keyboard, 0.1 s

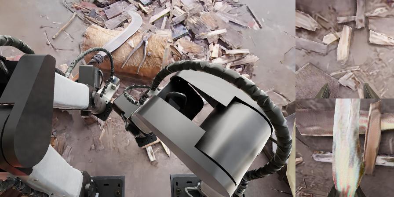R -9 660 117, -4 100 3, 40 4 -92, 22. L -151 644 208, 3 97 22, 85 9 -51, 45. Camera 725, 2 93 36, 100 -2 0

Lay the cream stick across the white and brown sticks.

R> x22 L> x1
